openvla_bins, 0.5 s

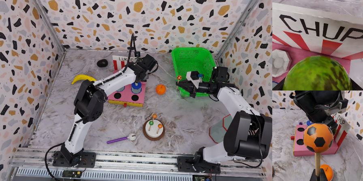R 212 -33 776, -91 -15 38, 30 -89 36, 4. L 2 -105 912, -11 -18 98, 99 -8 10, 71. Camera 843, 2 -53 -85

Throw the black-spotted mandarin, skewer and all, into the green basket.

155 98 147 126 145 126 0 130 132 140 130 128 126 181
